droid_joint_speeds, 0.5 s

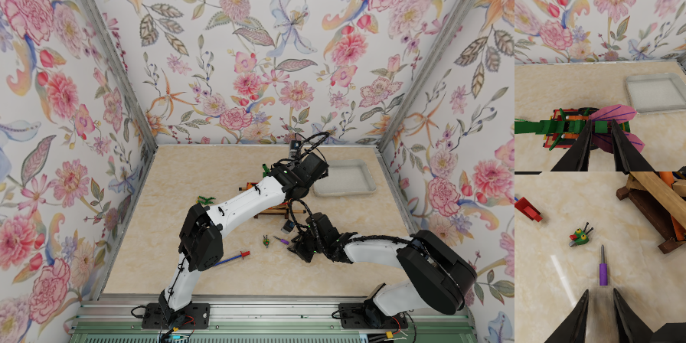R joints 38 84 27 4 -15 -16, 224 -74 18, 30 56 -77, 87 -50 -3, 30. L joints -54 119 115 -46 -40 -37, 398 -58 238, 82 -1 -58, -3 -100 -2, 26. Camera -137 60 876, 64 -1 -77, 0 -100 1

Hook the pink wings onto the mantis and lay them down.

[0.01, 0.07, 0.01, 0.08, 0.01, 0.00, 0.67, -0.08, -0.25, -0.14, -0.25, 0.00, -0.01, 0.67]
